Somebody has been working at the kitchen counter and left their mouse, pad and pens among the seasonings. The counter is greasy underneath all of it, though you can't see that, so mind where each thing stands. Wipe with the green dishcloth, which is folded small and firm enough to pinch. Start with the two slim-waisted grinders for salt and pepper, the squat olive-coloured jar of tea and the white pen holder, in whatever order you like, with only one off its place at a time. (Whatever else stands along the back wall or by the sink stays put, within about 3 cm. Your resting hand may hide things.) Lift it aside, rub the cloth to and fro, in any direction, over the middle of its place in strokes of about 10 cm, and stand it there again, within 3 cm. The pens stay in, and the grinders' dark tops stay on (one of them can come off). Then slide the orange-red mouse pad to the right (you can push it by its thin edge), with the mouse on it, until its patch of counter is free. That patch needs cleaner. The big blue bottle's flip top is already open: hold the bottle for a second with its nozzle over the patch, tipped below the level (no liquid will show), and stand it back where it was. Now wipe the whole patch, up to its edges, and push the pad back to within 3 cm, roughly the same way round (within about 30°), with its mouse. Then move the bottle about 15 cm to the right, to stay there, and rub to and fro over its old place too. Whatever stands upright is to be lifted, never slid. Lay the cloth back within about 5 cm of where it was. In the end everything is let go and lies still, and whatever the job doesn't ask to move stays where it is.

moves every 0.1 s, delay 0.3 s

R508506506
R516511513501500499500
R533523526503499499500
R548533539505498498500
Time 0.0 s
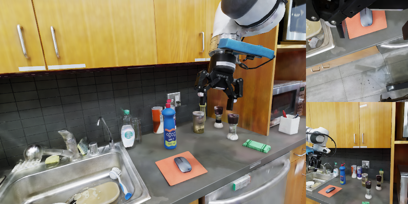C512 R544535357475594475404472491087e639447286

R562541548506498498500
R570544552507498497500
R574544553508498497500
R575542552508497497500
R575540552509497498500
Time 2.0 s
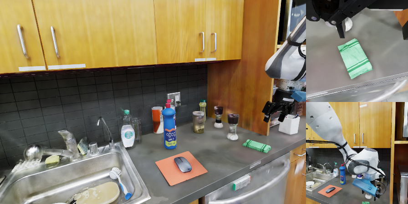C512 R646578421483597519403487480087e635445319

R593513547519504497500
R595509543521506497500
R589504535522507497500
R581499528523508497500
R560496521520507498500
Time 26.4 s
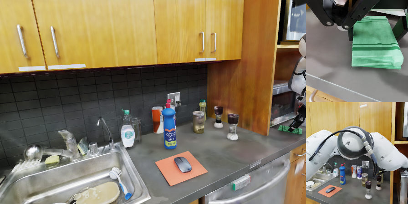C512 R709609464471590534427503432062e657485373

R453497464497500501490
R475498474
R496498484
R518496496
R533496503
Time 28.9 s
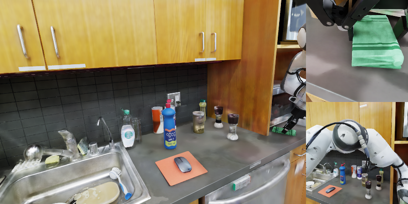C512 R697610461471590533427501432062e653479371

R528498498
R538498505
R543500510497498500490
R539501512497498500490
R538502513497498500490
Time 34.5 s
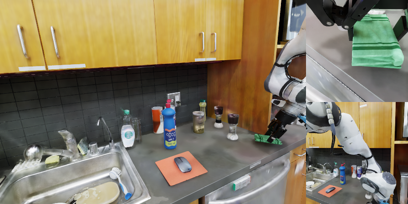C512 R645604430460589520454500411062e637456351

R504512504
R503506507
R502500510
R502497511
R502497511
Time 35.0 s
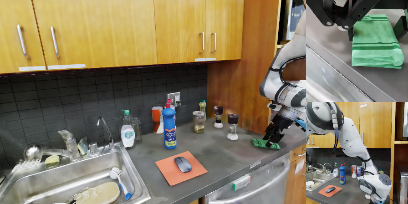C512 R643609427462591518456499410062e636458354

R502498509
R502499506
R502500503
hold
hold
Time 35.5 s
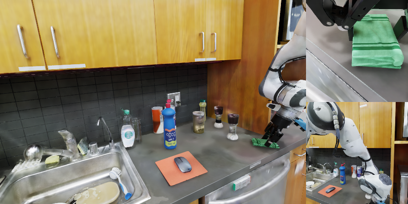C512 R643609430463591519456500410062e636458354

hold
hold
hold
R499499499499500500525
R499499499499500500525
R499499499499500500525
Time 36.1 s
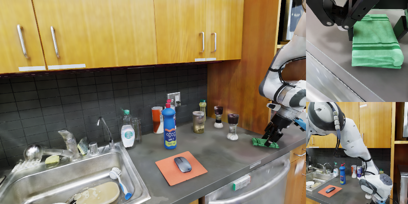C512 R644609430462591519455500411062e637459355

R500499499499500500518
R499499499499500500509
hold
hold
hold
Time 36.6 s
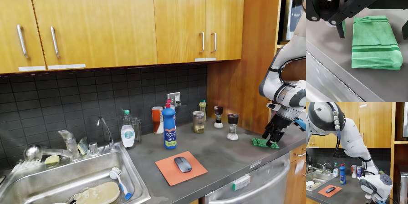C512 R644609430462591519455500411087e637459355

hold
hold
hold
hold
R500492500
R500484500
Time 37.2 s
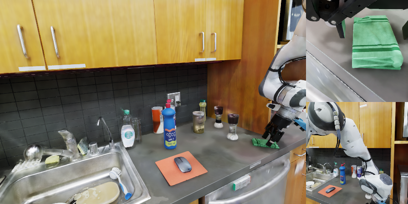C512 R644609430463591518455500411087e637458355

R503476500
R505470500501501501500
R520472503502504502500
R533476505502507503500
R553482509502512504500
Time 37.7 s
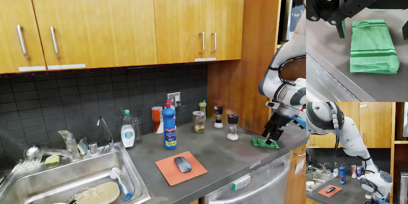C512 R644606431463591518455500411087e636457353

R569485515502515505500
R580487520503517506500
R585489525504518507500
R586493528504518508500
R585495531505519508500
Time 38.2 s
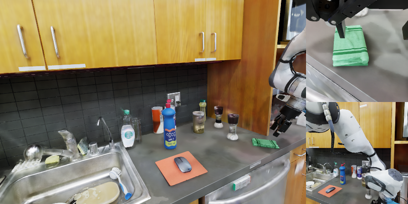C512 R659598434464590525445501417087e640456349

R584496535507519508500
R584496537508519509500
R584496538509519508500
R586496538509519508500
R586496538508518507500
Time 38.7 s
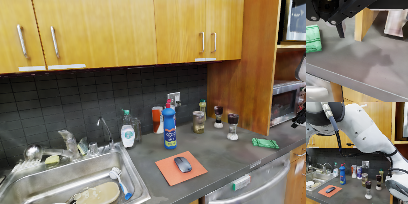C512 R691591441465585538427501432087e650460352

R587496539507517506500
R588496540506517504500
R588496542505516503500
R584497541504515502500
R581499540503514502500
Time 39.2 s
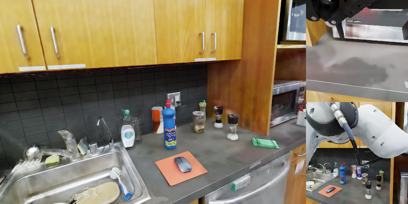C512 R722586451470579553413500450087e661469357

R568502534503511502500
R556505529502509502500
R537508520502505501500
R522509514501503501500
R512510509
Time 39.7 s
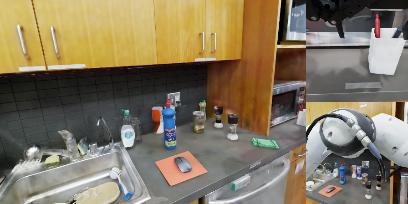C512 R750581461480578559406500467087e671482362

R507508506
R505508503
R505508501
R504507501
R503505501
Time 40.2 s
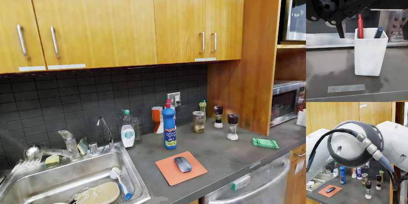C512 R756581465482578560404500471087e675488364

R502502502
R500499502
R499498502
R499498501
hold
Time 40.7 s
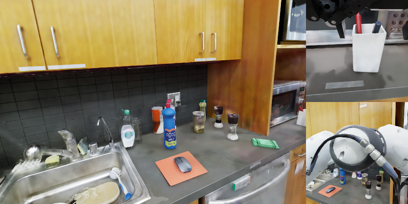C512 R757584465481578560404499471087e676491365

hold
hold
hold
hold
hold
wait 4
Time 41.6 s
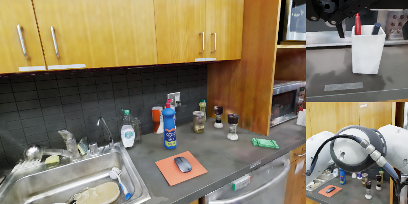C512 R757583465481577561404500471087e676491365

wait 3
R497504503
R495507508501501500500
R491515520
R489522530
R490528537
R494529543500502498500
R499525538499503498500
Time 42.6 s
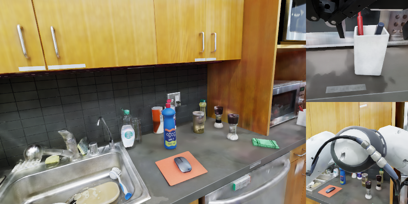C512 R755585467480576562404499470087e676492365

R502520533499504498500
R506514523499504499500
R508508516500504499500
R510504511500504499500
R510501509500504499500
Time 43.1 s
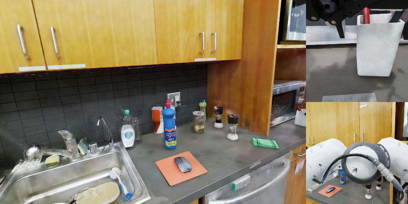C512 R750592476479576561405499469087e675499370

R510501508500504499500
R509501507500504499500
R507503505
R505503503
R503502502
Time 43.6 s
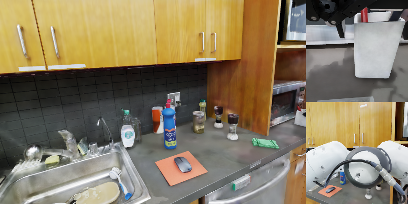C512 R751593479480576561405499470087e676502371

hold
hold
hold
R498500498
R498500498
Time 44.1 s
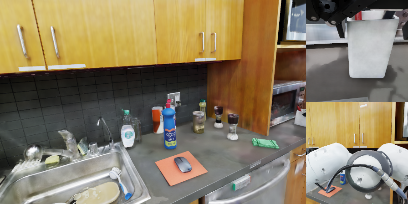C512 R753594481482576562404500473087e676505371

R498500498
R499500498
R499500498
R499499498
hold
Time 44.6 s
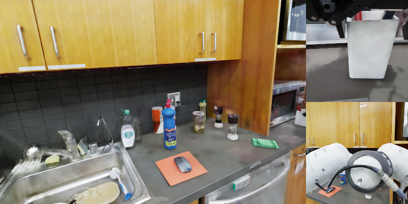C512 R752594481482576562404500472087e676505371

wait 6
R499499499500500500460
R499499499500500500460
R499500500500500500460
R499500500500500500460
R500501500500499500460
